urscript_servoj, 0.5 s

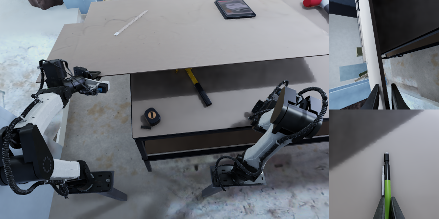R joints -31 103 21 47 7 4, 309 -510 17, 64 -52 -57, -63 -78 1, 9. L joints 7 81 49 -5 36 104, 395 249 188, 71 -50 -49, -50 13 -86, 17. Camera -129 -13 844, 47 -1 -88, -4 -100 -1
servoj([-0.5370, 1.8059, 0.3745, 0.8229, 0.1218, 0.0704]) # right
rq_move(230) # right
servoj([0.1160, 1.4086, 0.8559, -0.0924, 0.6241, 1.8070]) # left
rq_move(208) # left

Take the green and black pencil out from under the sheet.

servoj([-0.5336, 1.8461, 0.3566, 0.9112, 0.1263, 0.0702]) # right
rq_move(128) # right
servoj([0.1078, 1.4092, 0.8617, -0.0305, 0.6181, 1.8184]) # left
rq_move(255) # left
